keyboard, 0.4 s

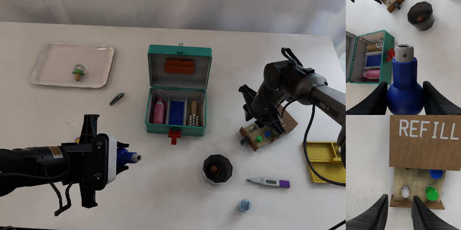R 234 631 341, 1 100 2, 48 2 -88, 27. L -103 483 180, 60 71 36, -1 45 -89, 37. Camera 693, 0 87 50, 100 -1 0

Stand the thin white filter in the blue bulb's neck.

R> f13 L> x37
